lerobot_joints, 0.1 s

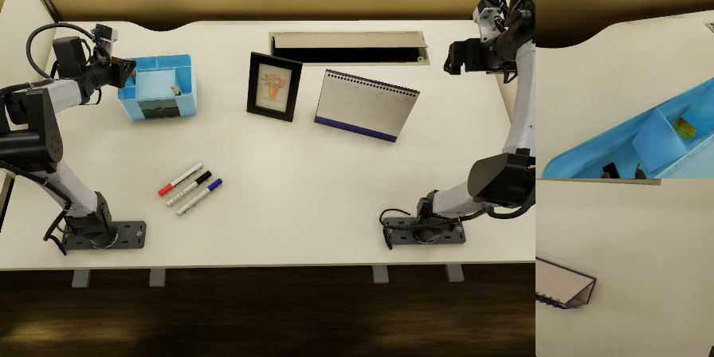R joints -12 78 99 -85 -5 -12, 277 -444 299, 46 -1 -89, 2 -100 2, 92. L joints 6 94 50 9 34 8, 441 358 123, 74 -47 -48, -43 -88 20, 12. Camera -303 12 972, 42 -2 -91, -2 -100 1
{"right_j1.pos": -12.3, "right_j2.pos": 78.0, "right_j3.pos": 98.7, "right_j4.pos": -84.5, "right_j5.pos": -5.0, "right_j6.pos": -12.3, "right_grip.pos": 100, "left_j1.pos": 6.3, "left_j2.pos": 94.3, "left_j3.pos": 49.9, "left_j4.pos": 9.0, "left_j5.pos": 33.7, "left_j6.pos": 8.3, "left_grip.pos": 13}

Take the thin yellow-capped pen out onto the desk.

{"right_j1.pos": -12.3, "right_j2.pos": 78.0, "right_j3.pos": 98.7, "right_j4.pos": -84.5, "right_j5.pos": -5.0, "right_j6.pos": -12.3, "right_grip.pos": 100, "left_j1.pos": 6.7, "left_j2.pos": 92.7, "left_j3.pos": 51.9, "left_j4.pos": 6.6, "left_j5.pos": 32.5, "left_j6.pos": 8.7, "left_grip.pos": 9}
